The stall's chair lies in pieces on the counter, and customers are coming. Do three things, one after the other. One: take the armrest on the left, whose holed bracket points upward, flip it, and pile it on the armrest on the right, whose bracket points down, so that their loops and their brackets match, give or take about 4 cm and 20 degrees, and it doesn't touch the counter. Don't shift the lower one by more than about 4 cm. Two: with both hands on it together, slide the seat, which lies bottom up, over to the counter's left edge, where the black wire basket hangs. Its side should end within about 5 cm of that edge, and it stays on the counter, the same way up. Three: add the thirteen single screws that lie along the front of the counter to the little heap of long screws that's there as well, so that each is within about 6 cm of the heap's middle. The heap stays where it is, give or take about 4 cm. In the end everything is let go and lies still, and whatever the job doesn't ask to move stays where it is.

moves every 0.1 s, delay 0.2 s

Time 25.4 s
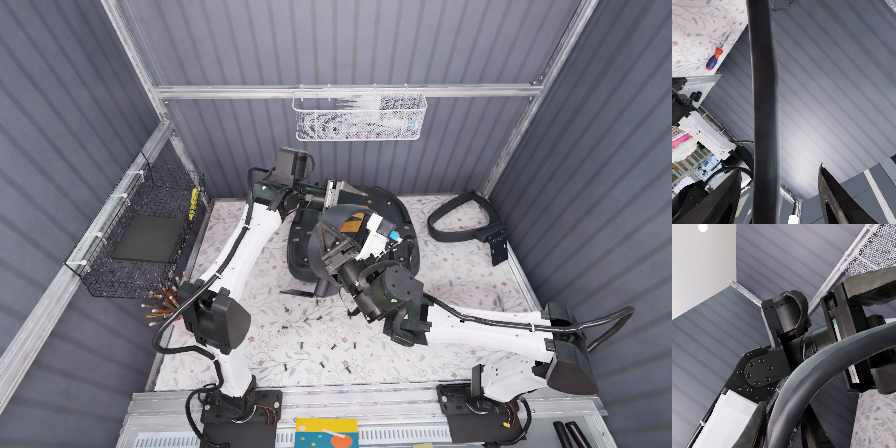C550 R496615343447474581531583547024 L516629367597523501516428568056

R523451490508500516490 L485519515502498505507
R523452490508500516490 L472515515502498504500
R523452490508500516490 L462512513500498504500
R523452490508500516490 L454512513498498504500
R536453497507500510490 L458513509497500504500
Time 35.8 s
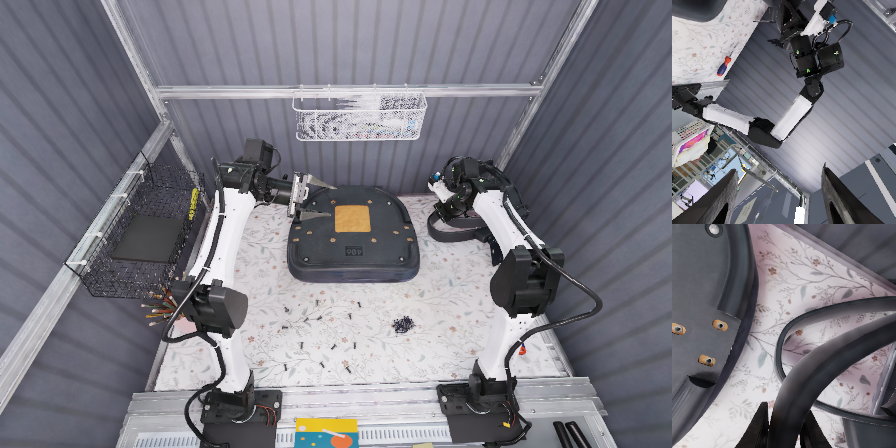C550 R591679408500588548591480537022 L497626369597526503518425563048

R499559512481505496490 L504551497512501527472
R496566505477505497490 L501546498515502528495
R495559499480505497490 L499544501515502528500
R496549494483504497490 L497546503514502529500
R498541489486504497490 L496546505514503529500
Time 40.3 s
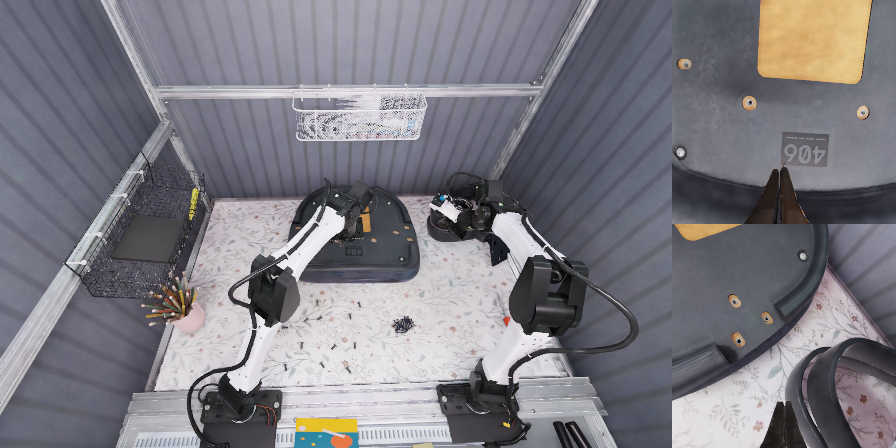C550 R588684401463575554561475575000 L507682388505593537600493504000

R475538461476496518500 L491509501500500507500
R475538461476496518500 L491510500500500507500
R475538461476497518500 L491509500500500507500
R475538461476497518500 L491509501500500507500
R475538461476497518500 L492508501500500507500
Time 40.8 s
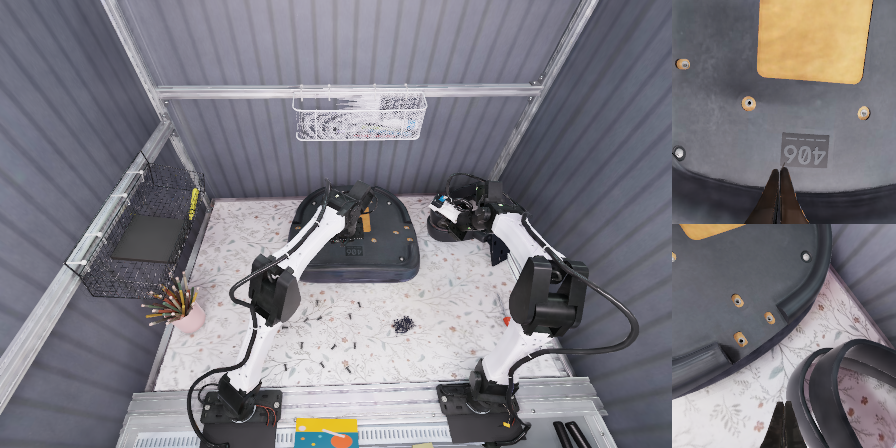C550 R588684400463575554560475576000 L507683388505593536600493504000

R475538461476497518500 L492508501500500507500
R475538461476497518500 L492507501500500507500
R475538461476497518500 L492508501500500507500
R477534464477497517500 L492507501500501507500
R480526471481497515500 L492508501500501507500
R483518479486497513500 L492508501500500507500
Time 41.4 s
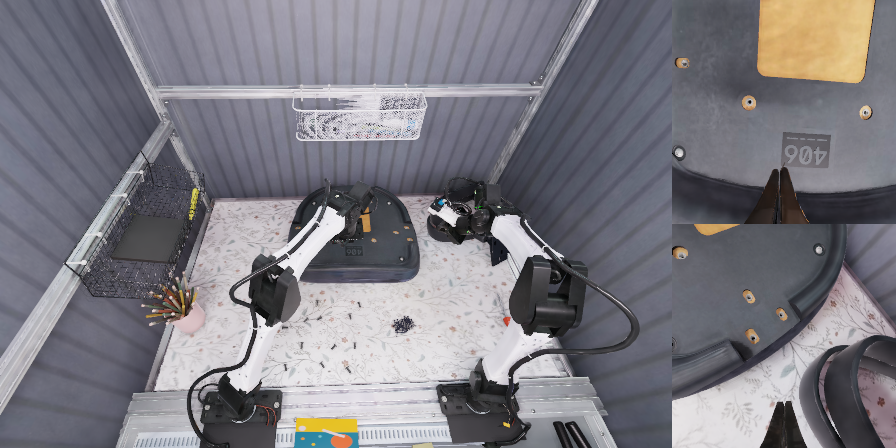C550 R586688397460577549560482578000 L507683387505593536600493504000

R485516482488498511500 L492508501500500507500
R486516483489498510500 L492507501500500507500
R487515484489498510500 L492508501500500507500
R487514485490497510500 L492508501500500507500
R487513486490497509500 L492508501500500507500
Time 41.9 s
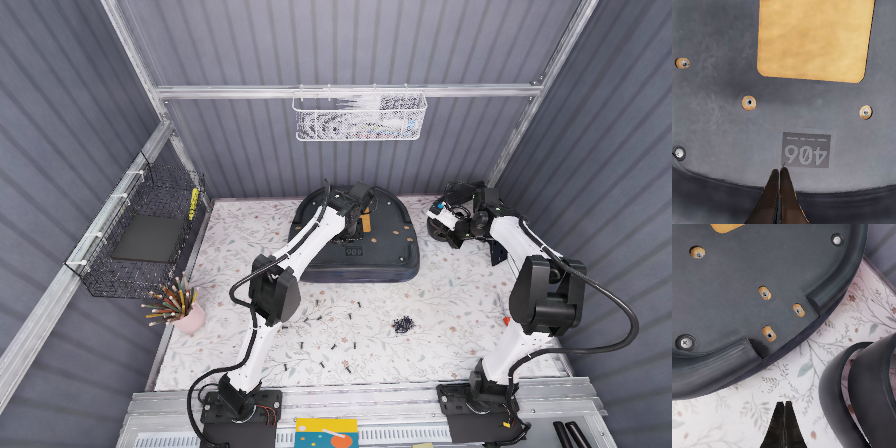C550 R585690394457578545561489578000 L507683387505593536600494504000

R488513486490497509500 L492508501500500507500
R488513486490497509500 L492508501500500507500
R488513486490497509500 L493508501500500506500
R488513486490497509500 L495507500499500505500
R488513486490497509500 L496505499499500503500
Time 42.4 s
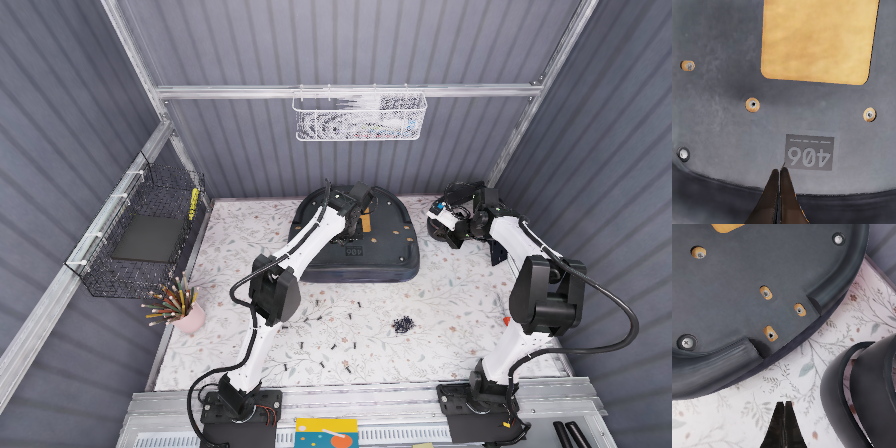C550 R585690394457578545561489578000 L506683388502593537600496504000

R489511488492498508500 L498503498
R491505491494498506500 L499501499
R494501494497499504500 L499501499
R495501495498499503500 L499501499
R496500497499499503500
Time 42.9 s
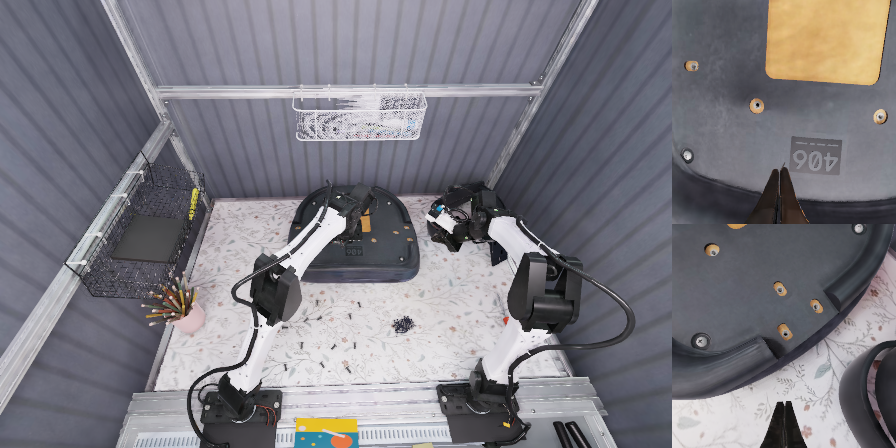C550 R583693392452579539560498580000 L506684388500593537600498504000

R496500497499499503500 L499501499
R496501497
R497501497 L499501499
R497501497
R497501497
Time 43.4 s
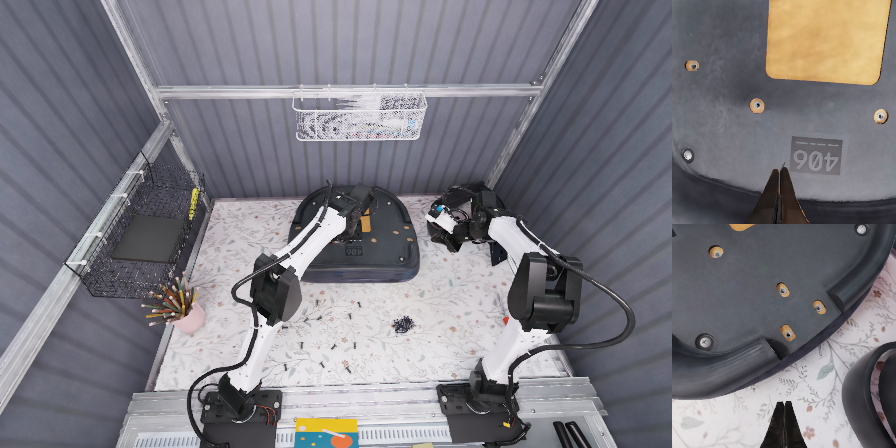C550 R582693391451578538560499580000 L506684388500593537600499504000

R497501497
R497501497
R497501497
R498502498
R499502498
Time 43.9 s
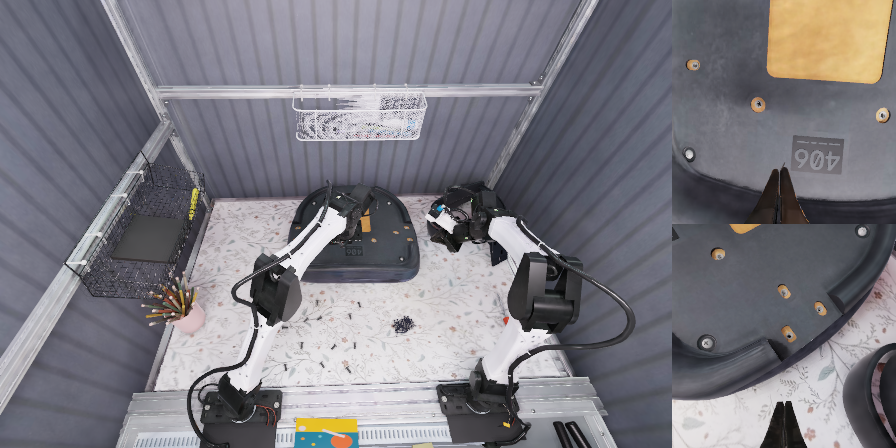C550 R582693391450578538560499580000 L505684388499593536600499504000

hold
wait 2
R500515500 L500508504
R500529500 L501515508
R500540502 L501522512500499500500
R501542507501501499500 L501527514
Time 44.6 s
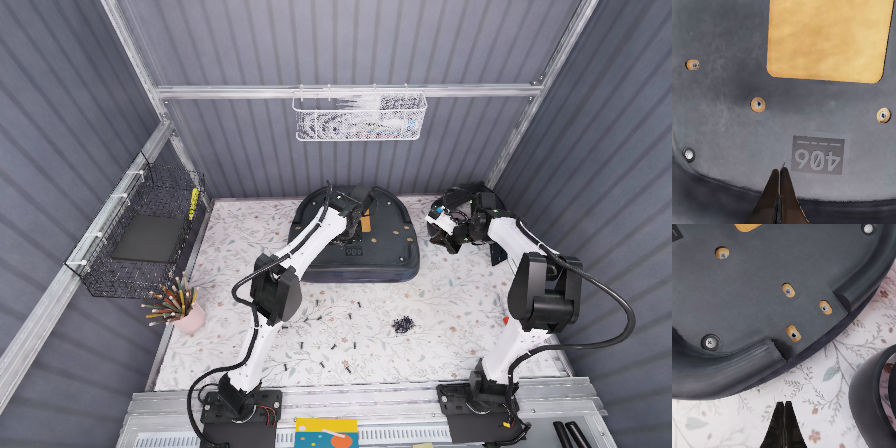C550 R582695390449578536559502580000 L505685388499593536600499504000

R499535511504501499500 L501529515500498499500
R496528513505501499500 L500527515
R492519512506500498500 L499521515
R489512512506500498500 L497517514
R490505511505500498500 L496513510500498499500
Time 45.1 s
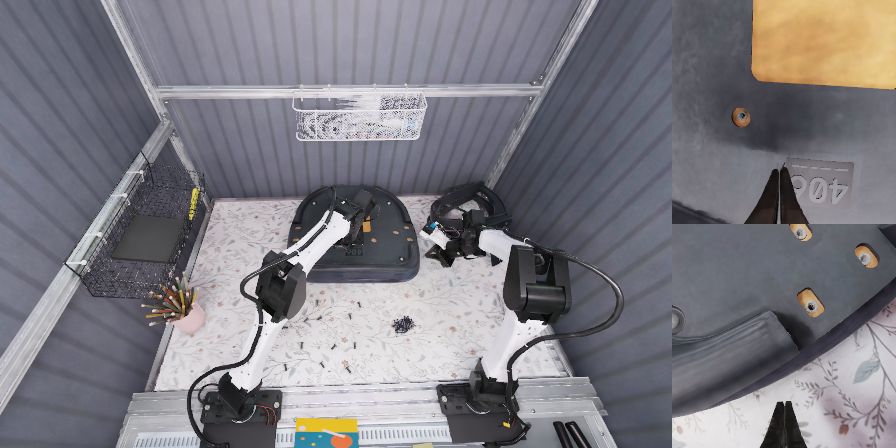C550 R581712388448579533560506580000 L507694391498594535600501504000

R493501509504500498500 L496512505
R495499507503500499500 L495512502497499500500
R493499505503499500500 L495512499496499500500
R490499503502498501500 L494515497495499501500
R487499502502497502500 L493518495494499502500
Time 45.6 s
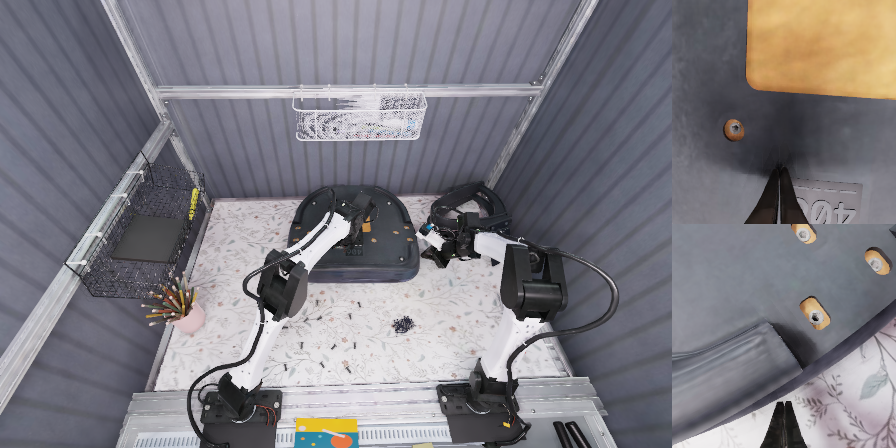C550 R578714390448578535560504580000 L507697392498594535600501504000

R481498502502496502500 L488520493493499502500
R477497501502496503500 L483521491492499502500
R468497501502495503500 L474523489491499503500
R457496499502494504500 L466525488490499503500
R444494498502492505500 L454524487489498503500
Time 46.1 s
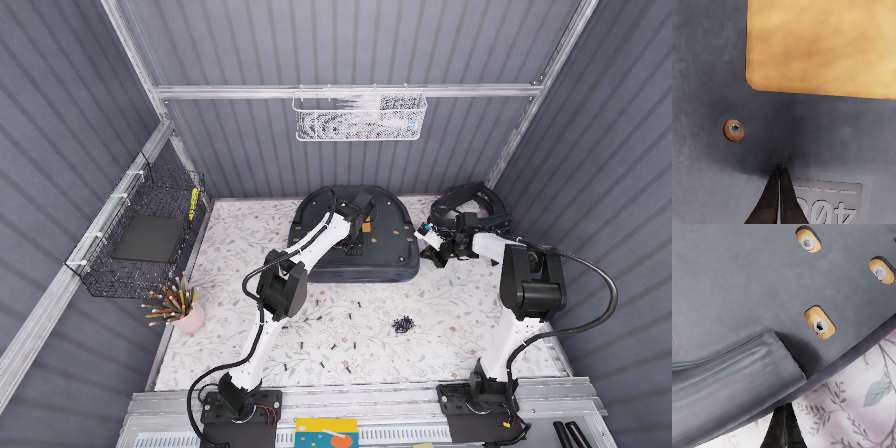C550 R577714390447577536560504580000 L507697392498593536600500504000

R432492496503490507500 L447523488488498504500
R439491497503490507500 L455523487489498504500
R438488499504491508500 L455523486489499503500
R438486503505493508500 L455523483489500502500
R446487504506494507500 L463523483489500501500
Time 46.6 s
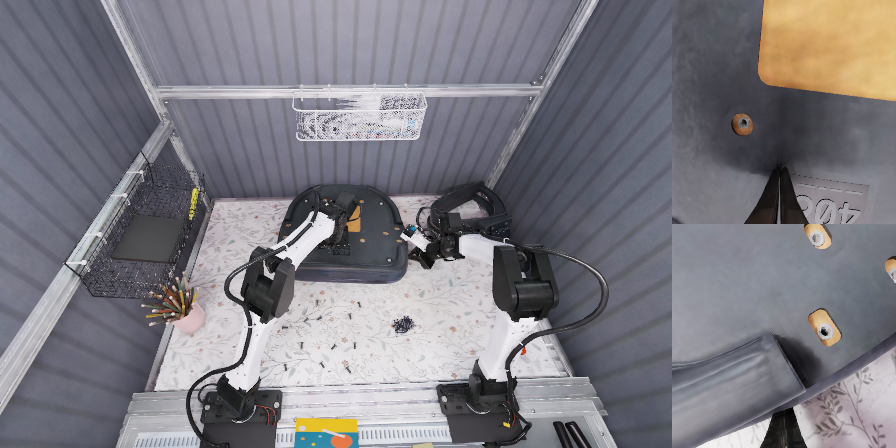C550 R565715389447578533558505581000 L495698393497594535600501506000

R439485506507493507500 L458522484489499501500
R435484507508493507500 L454522482489499501500
R444483508508494507500 L462523481489500501500
R439482509509493507500 L458522481489500501500
R436480512509494507500 L456522481488500501500
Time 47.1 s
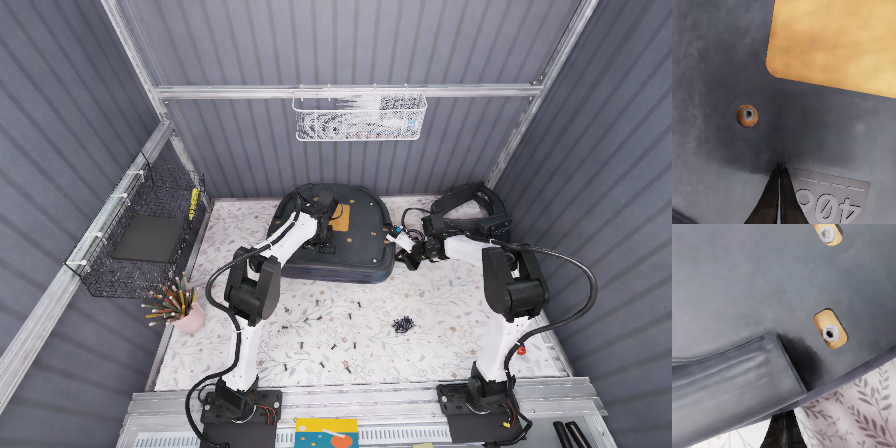C550 R553716388447579531557507582000 L482697393497593535600501506000

R444478514510495507500 L463523480488500501500
R437476515511494507500 L459522480488500501500
R434473516512494507500 L456522478488500500500
R442472517512495507500 L464522477488500500500
R436471517513495508500 L460522477488500500500
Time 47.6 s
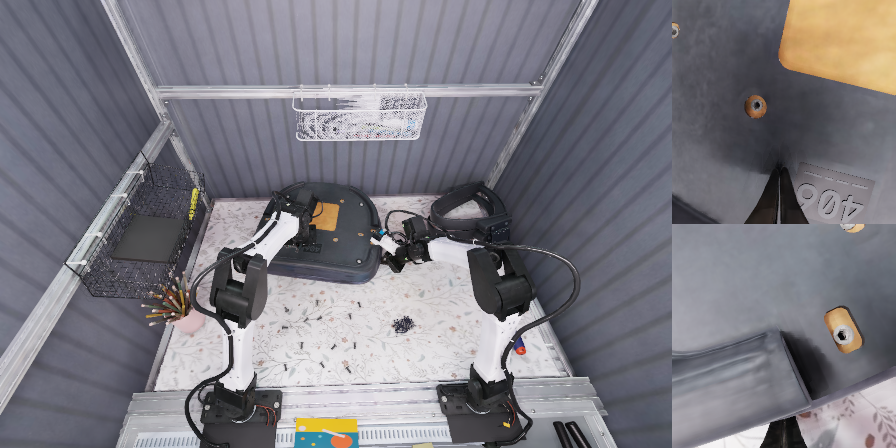C550 R541718387447580528556509582000 L470697394497594535600501507000

R433470517513496509500 L459522477488500499500
R441470519513496509500 L466522475488501499500
R435468519514496509500 L462522476488500499500
R431467519515496509500 L460522475488500499500
R439467519515496509500 L468522474488501499500
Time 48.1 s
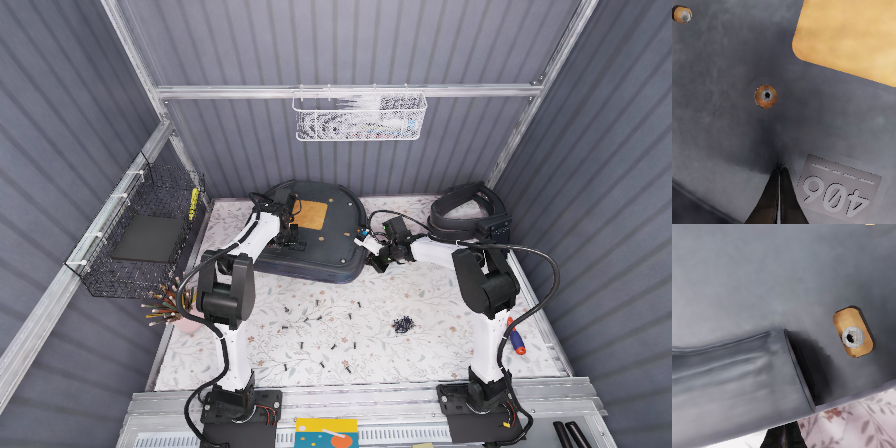C550 R528719386447580526555510583000 L456697395497594535600501508000

R434466519515496510500 L464522474488500498500
R430464519515496510500 L462522474488501498500
R439464520515497510500 L472522474488501498500
R447464518515497511500 L480522473488500498500
R444463517515497511500 L478522473488501497500
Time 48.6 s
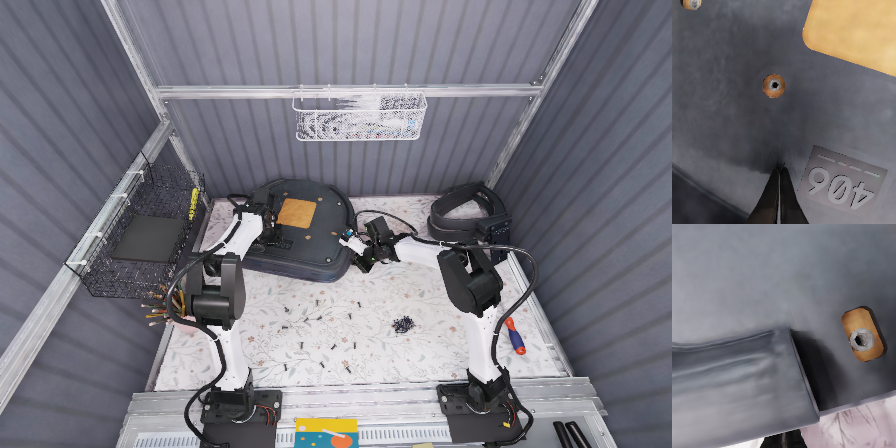C550 R515720387447581526555509583000 L443697395496593535600500509000

R436463518514497511500 L471522473487501497500
R437463518515497511500 L472522473487500497500
R443462516516496512500 L479522473488499497500
R448462514515497512500 L485522474488500497500
R447463516514497511500 L485522475488501496500
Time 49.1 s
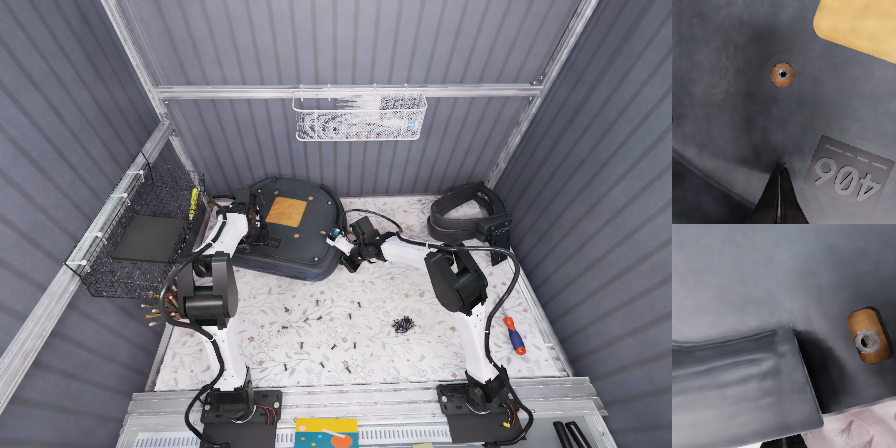C550 R505720387448581526554509583000 L432697395496593535600501509000

R448463517515497511500 L487522474488500496500
R451462517516497512500 L490522475488500496500
R472468518514500508500 L498512484493500497500
R490474522512503503500 L502501493498501497500
R500479524511506500500 L502493500501501497500
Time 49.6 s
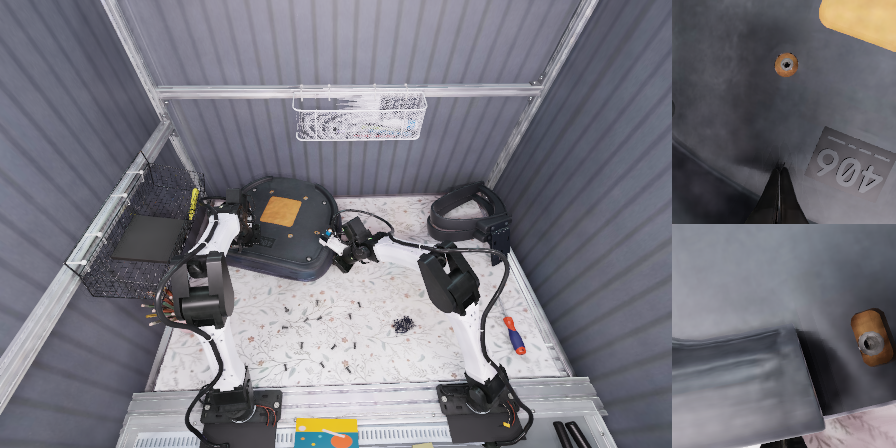C550 R501720387448582525554509583000 L427697394496594535600501509000

R511475520511505500500 L504480495501501497500
R523470515511505500500 L506467489500501497500
R528467509510504501500 L507460486500500497500
R525463504508505499533 L514454480502501497533
R515462502507506497533 L519452473502501498533
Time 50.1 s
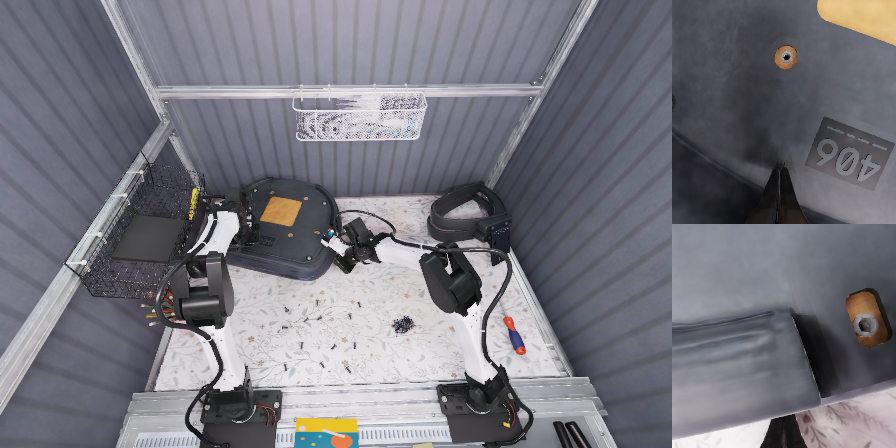C550 R504720387450582526556508582000 L428695393497595532600501509000

R509465497504506495522 L525453466502501498522
R505472496504506496500 L520464474
R506476492502507495500 L518472471500499498500
R506476490501508494500 L518479466498499498500
R508476487500509493500 L522479460497499498500
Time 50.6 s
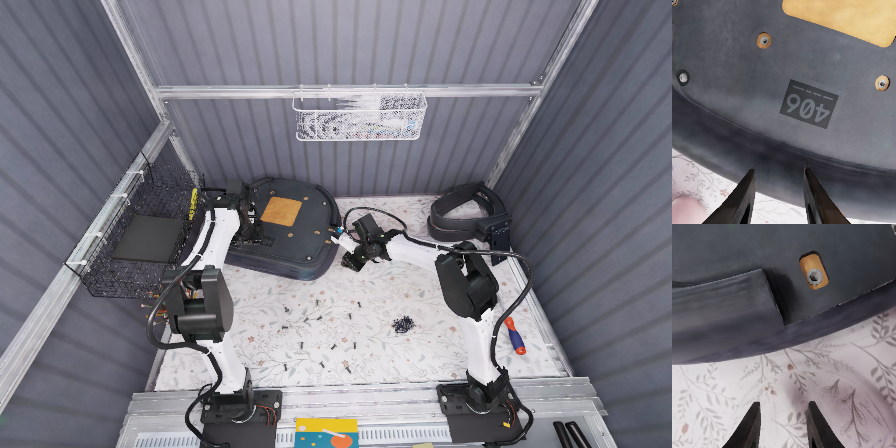C550 R511714384454585527561508579033 L434682385498595532600500505032

R506476492502507495500 L518481467
R507477492501507495500 L518483466499499498500
R508478491501508494500 L518488463498498498500
R508478487500509493500 L522491457497499498500
R505477491502507495500 L519490467
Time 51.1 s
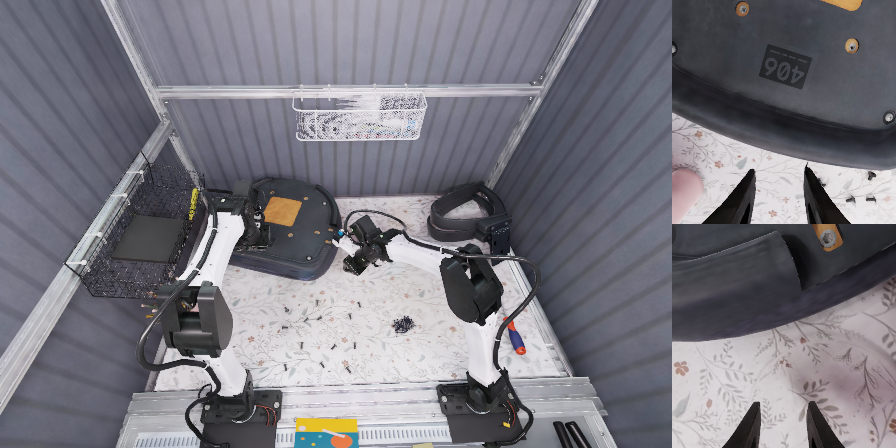C550 R514713378462589523567509574033 L441677375498596528600501503032

R504477491502508495500 L517492467499499498500
R506478491502508494500 L517497465498498498500
R507479488500509493500 L521502457496499498500
R504479493502507495500 L517499466497499497500
R504478493503508495500 L516501467498499497500
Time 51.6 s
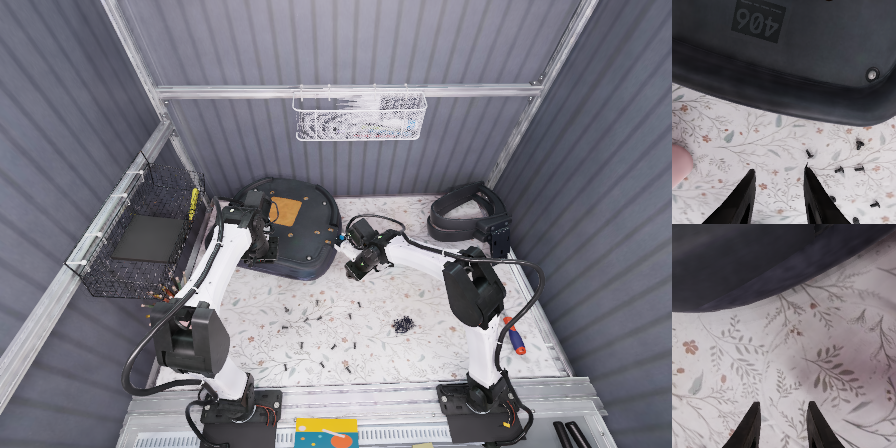C550 R516713371470594518573510568033 L450676363499597524600501499032

R503477493503508495500 L516506466497498497500
R503477490502509495500 L520511459496499497500
R502477495504507496500 L516506469497499497500
R502478495503508496500 L514508471498498497500
R502479494503508496500 L515513469497498497500
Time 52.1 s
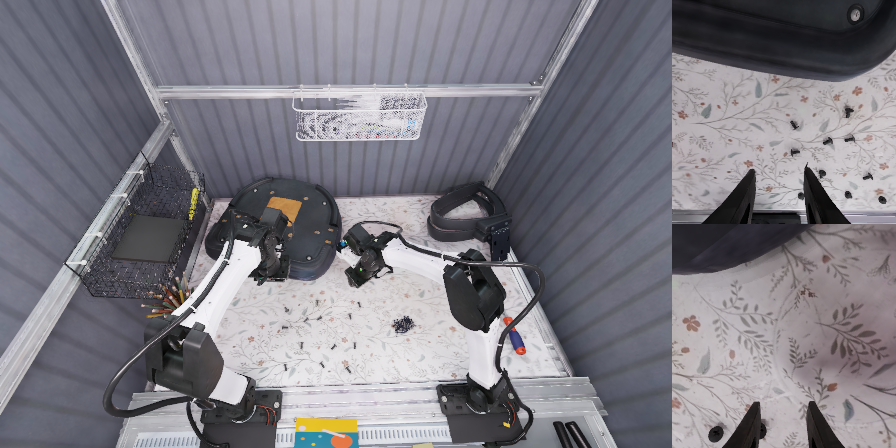C550 R518713364479597512579510561033 L458679350500598518600501495033

R502480491502509495500 L518519463496500497500
R500479496504507496500 L515512473498499497500
R501480496504507496500 L514513477499498497500
R502480496503508495500 L515517476498498496500
R502482493502508494500 L518524469496500497500
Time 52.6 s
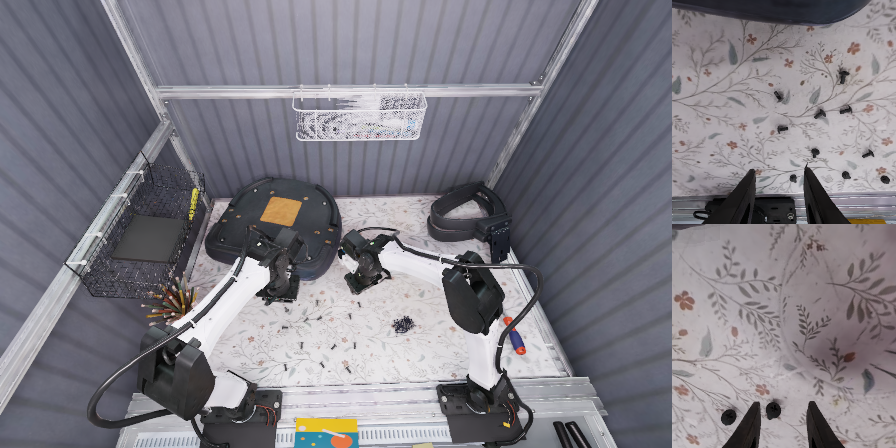C550 R520714357486599506584509553033 L463685339500599511600501491033

R501482496504506496500 L513517477498499496500
R502485495503506495500 L513518478498498496500
R503488494502507494500 L514521477498498495500
R504489493501508493500 L516526472496499496500
R502489496503506494500 L514521478497499495500
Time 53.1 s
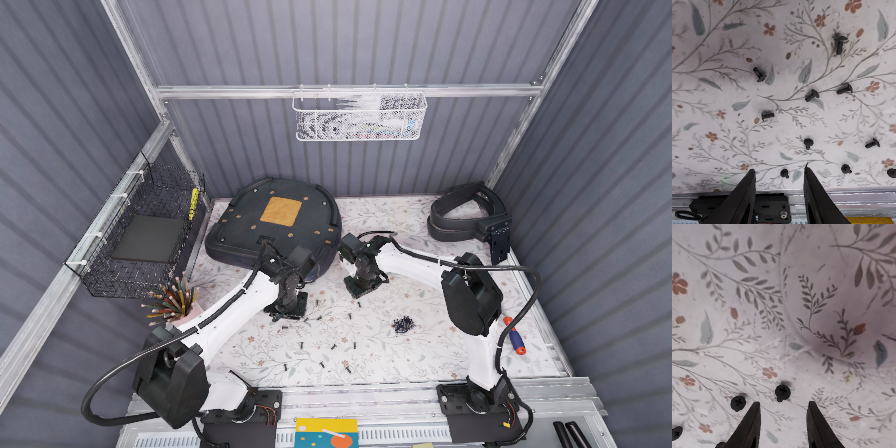C550 R520713352492600501589507546033 L468693330498600507599502487033

R502490498503506495500 L512518483497498495500
R503492500503505495500 L511516486498497495500
R503493500503504495500 L510516484497498496500
R502493501503503495500 L508515485497498496500
R500494502503502495500 L507513487497498497500
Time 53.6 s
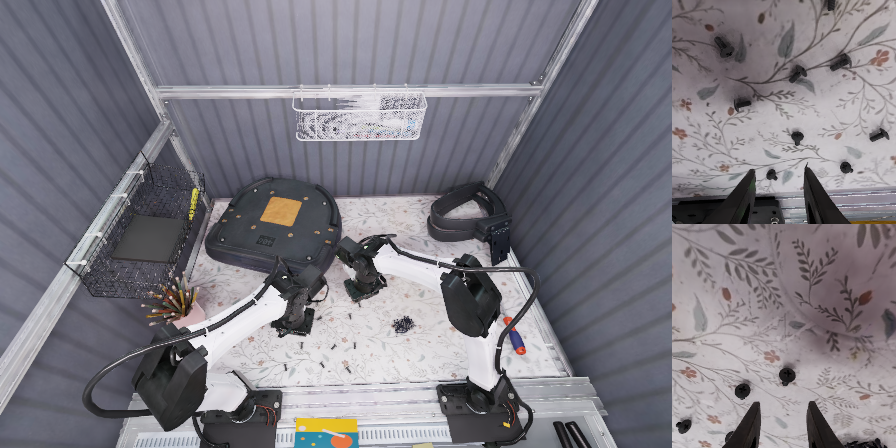C550 R521713348496600498592505538033 L472702323498600503599502484033

R500494503504502495500 L505512488497498497500
R500495503504502495500 L505511489496498497500
R501496502504501495500 L504511488496498498500
R501496503504501495500 L504511488496498498500
R501496504504501496500 L503511487496498498500
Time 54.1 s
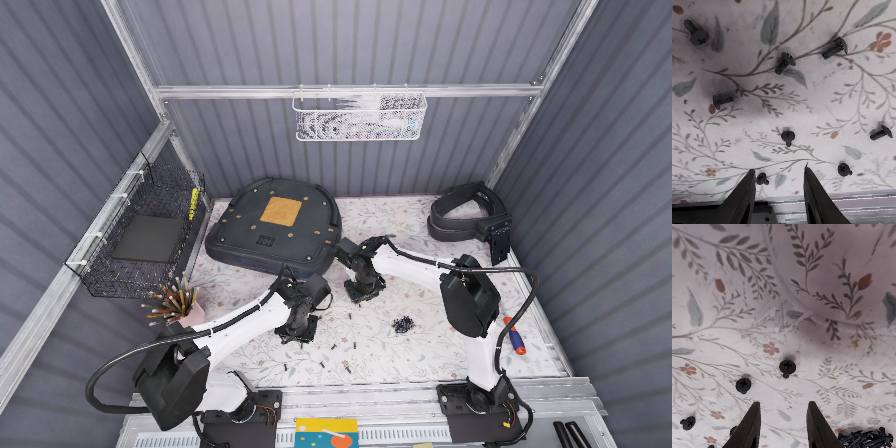C550 R522712347498600496594503534033 L474705320499600502598501482033

R501496505504500496500 L502509489496497498500
R500496505504499496500 L501507491496497498500
R500496506505499497500 L501505492496497498500
R500496506505499497500 L500505492497497498500
R500496506505499497500 L500504492497497498500
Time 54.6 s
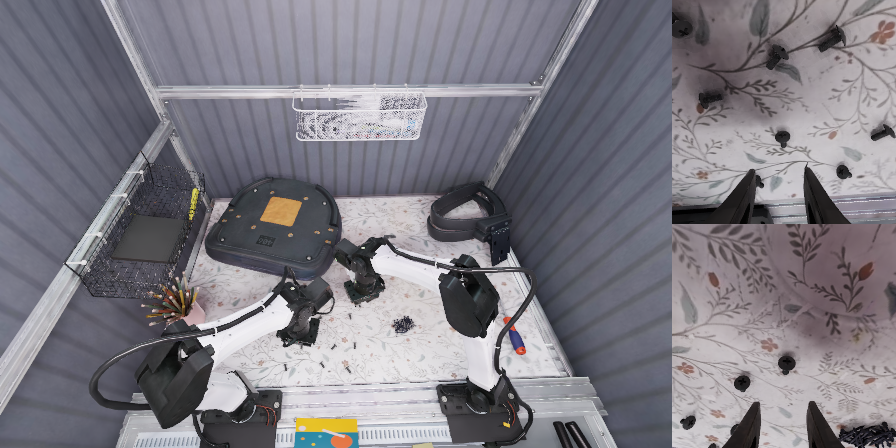C550 R522713346500600494595502532033 L475707319499600501598501482033

R500495506505499497500 L499504492497498498500
R500495506505499497500 L499504492496498498500
R500496506505498497500 L499504492496498498500
R500495506505498497500 L499504492497498498500
R500495506505498497500 L499504492497498499500
R500495506505498497500 L499504492497498499500
R500495506505498497500 L499503492497498499500
R500495506505498497500 L499503492497498499500
R499496505504498498500 L499503492497498499500
R500498504503499498500 L499503492497498499500
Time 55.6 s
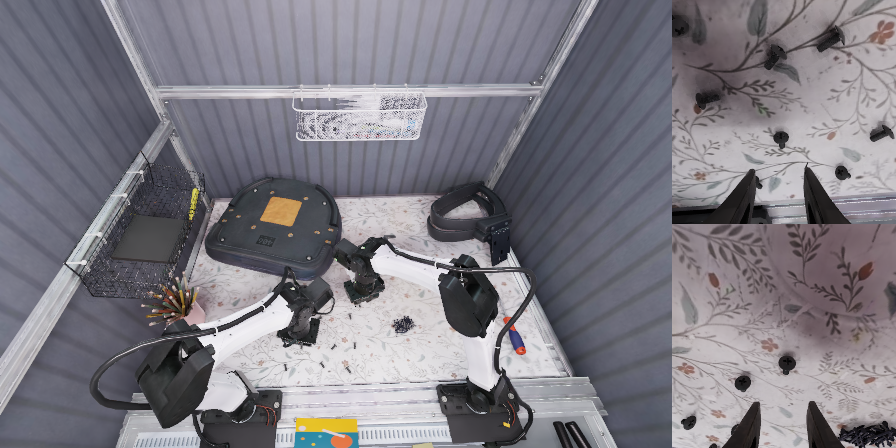C550 R522712346500600495595502532033 L475708319500600501598500482033

R501499503 L499503492497498499500
R501500502 L499503493497498499500
L499502495498498499500
L500500497
hold
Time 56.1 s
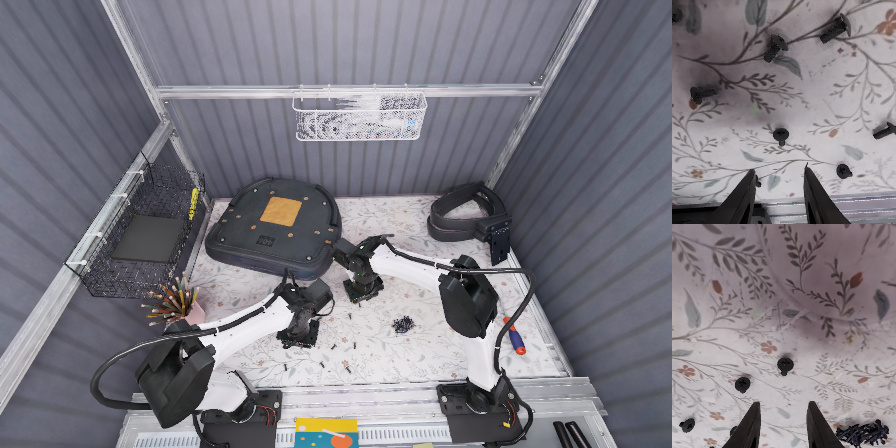C550 R522711347501600498594499533033 L475708318500600499599500483033

hold
hold
hold
hold
hold
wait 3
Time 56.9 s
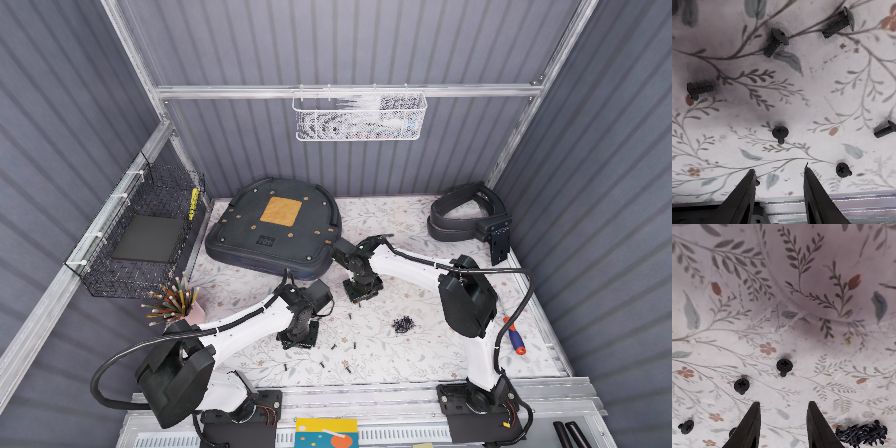C550 R522711347502600498594499533033 L475709317500600498599499484033

hold
hold
R503497509503497502468 L493490509502499500468
R506493519506495504468 L486480518505497500468
R509490527509493506487 L481471526507496500487
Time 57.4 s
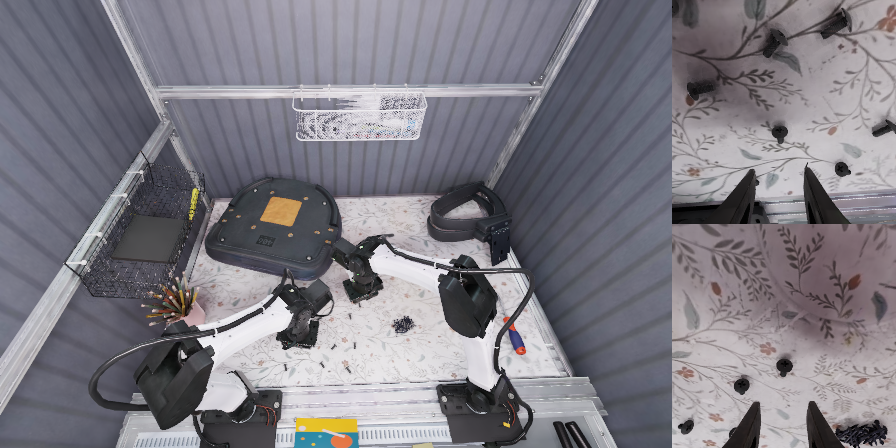C550 R522712347502600498594499533023 L475708317501600499599499484023

R510488533511492507500 L479465532509497500500
R510485535513491508500 L478464533510498502500
R506482534513490509500 L477466532509499503500
R503482534514490510500 L476467533509499503500
R502483535514490510500 L476467534509499503500
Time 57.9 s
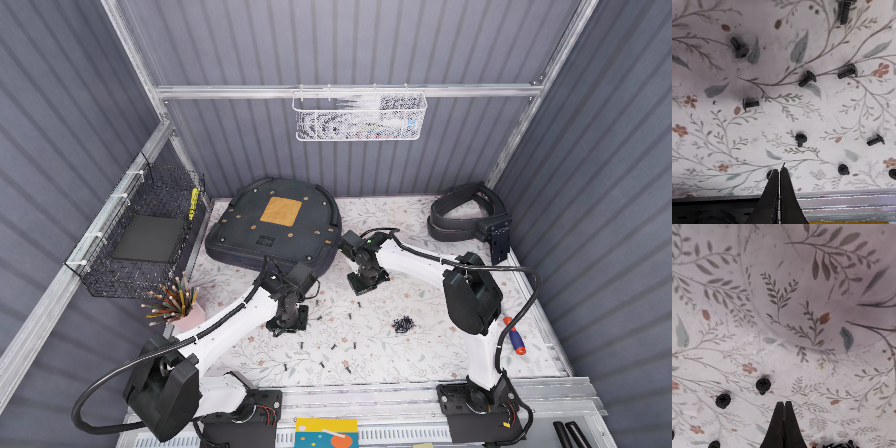C550 R525711356498600505591500541000 L468699325503600506600497493000

R501484535513490510500 L476468535509500504500
R499484535514490510500 L476469536509500504500
R497484536514489511500 L476471537509500504500
R495484535514489512500 L476474538508499505500
R493485535513489512500 L475476540507499505500
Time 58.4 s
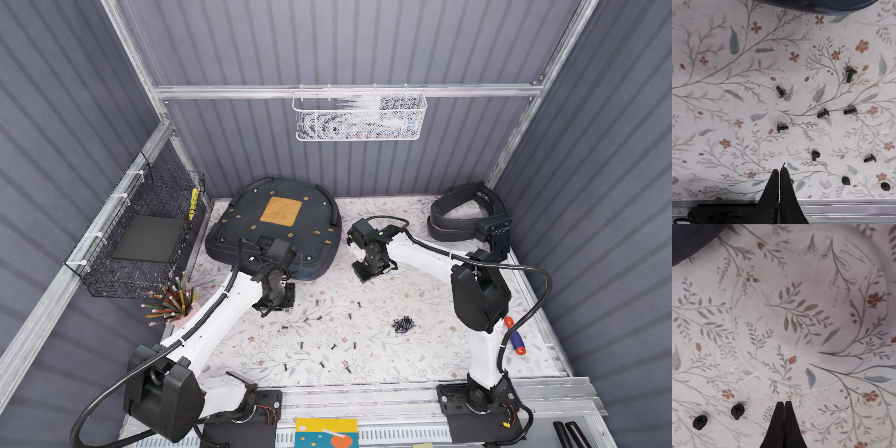C550 R526709368490598517586501550000 L460687336502599517600498498000

R492486535513489513500 L475477542507499506500
R490487535513489513500 L474479543507499506500
R489490536513489513500 L474482543506499506500
R487493537513489513500 L473484545506499506500
R486496537512489513500 L472486545506499506500
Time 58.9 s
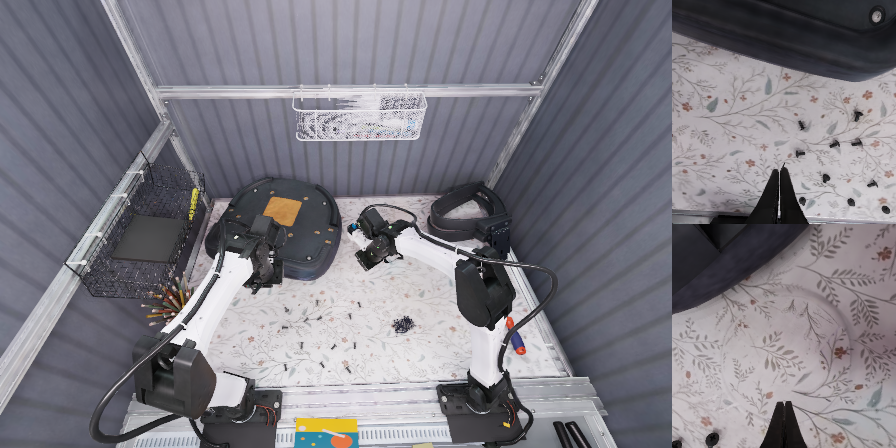C550 R526706380478594528580501559000 L452679350499597524600501503000

R485497538512489513500 L472490546505499506500
R484495540513489514500 L471492548505498506500
R482490542514489514500 L471494550505498507500
R481489543515488515500 L470498550505498507500
R481489543515488515500 L470500550504498507500
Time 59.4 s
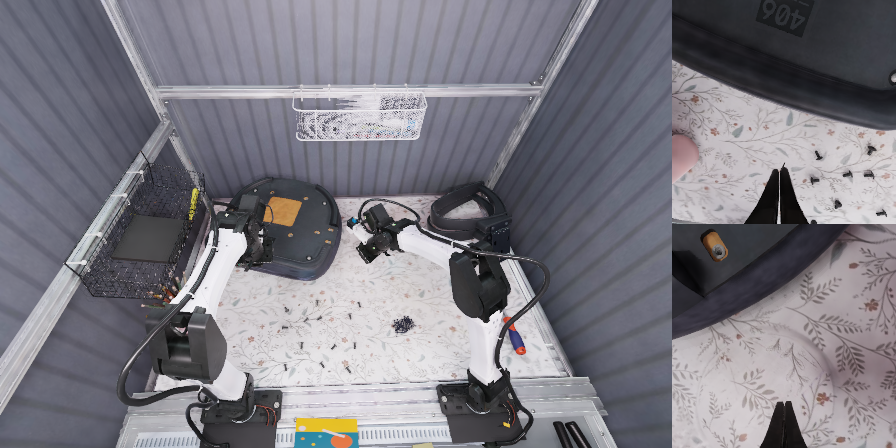C550 R525709390467589533574503568000 L443677364494597525600504508000

R482490539514489515500 L470501548504498507500
R485489531512491513500 L476500538504499507500
R486487528512492512500 L479501532504499506500
R486486526511492512500 L481500529504499506500
R487486526511493511500 L480500530504499506500
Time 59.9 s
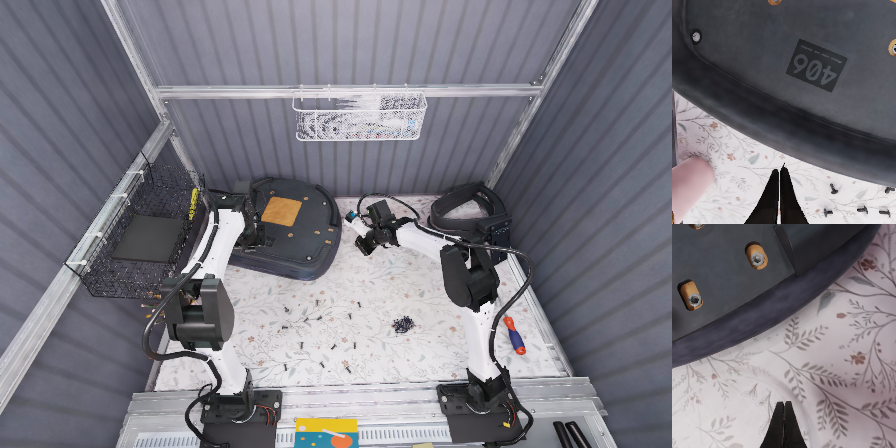C550 R521712401455582536566503575000 L436679377489596524599509511000

R489488524510494510500 L480501528503499505500
R491488520509494509500 L482501525503499505500
R491487519508495509500 L484500523503499505500
R492486518508495509500 L485500520503499505500
R492485518508496509500 L485500519503499505500
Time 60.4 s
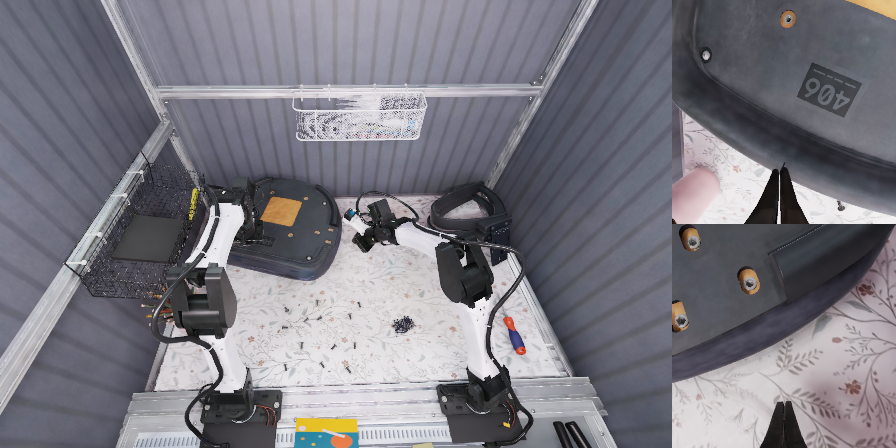C550 R519714406449577538562503578000 L432681383486596523599511513000

R493486517508496509500 L484500518503499504500
R493487516508496508500 L484500519503499504500
R494486515507496507500 L486499517503499504500
R495485513507497507500 L488498515503500504500
R495484512506498507500 L490498512502500504500
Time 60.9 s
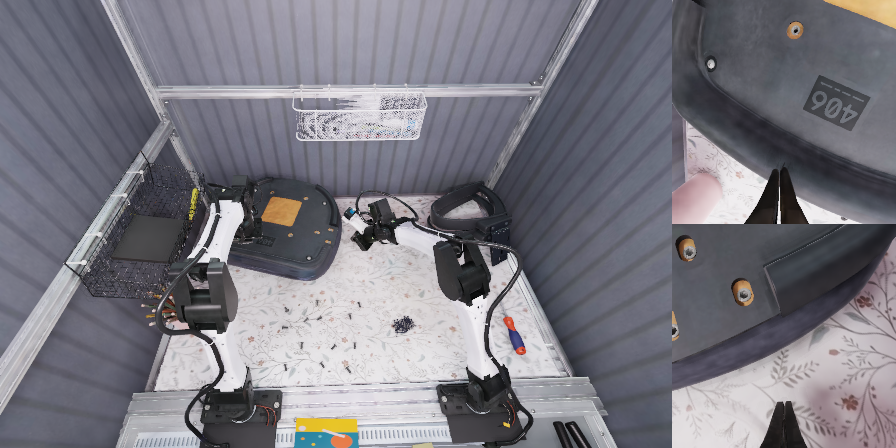C550 R518714409446575538560503580000 L430682386485596523598512514000

R496485510506498506500 L490497512503500504500
R496486510505498506500 L490498511502500504500
R496485510505498506500 L490498510502500503500
R496486510505498506500 L490498510502500503500
R497486509505498506500 L490498510502500503500
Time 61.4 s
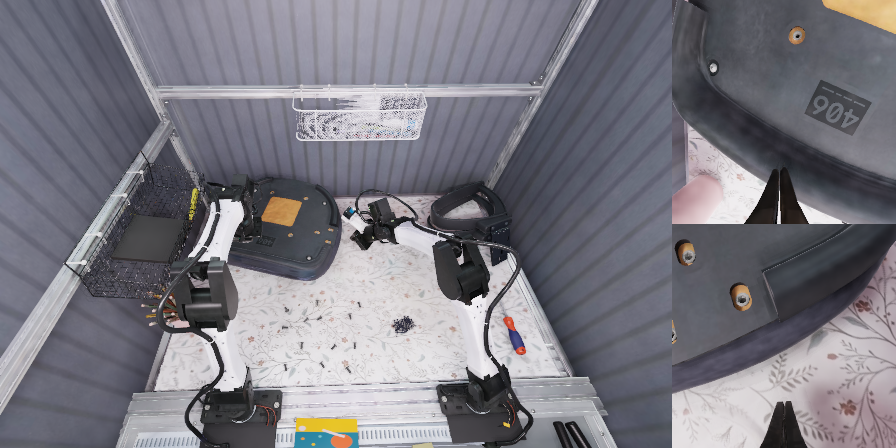C550 R518714410445574539559502580000 L430682387484596523598513514000

R497487508505498506500 L491498510502500503500
R497487509505498506500 L491498510502500503500
R497488508505498506500 L492499509502500503500
R497487508505498506500 L493500507502500503500
R497488509505498506500 L493500507502500503500
